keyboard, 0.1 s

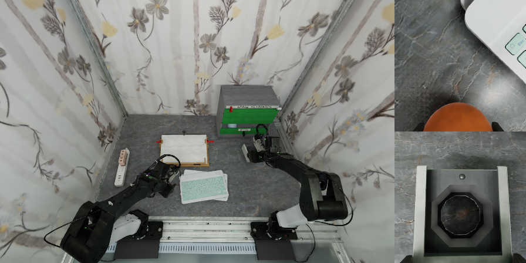R 347 802 479, -11 81 57, 98 0 19, 74. L -138 850 300, 21 94 26, 79 -1 -62, 50. Camera 878, 1 78 63, 100 -2 0

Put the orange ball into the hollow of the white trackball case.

R> f1 s1 x40 L> x4
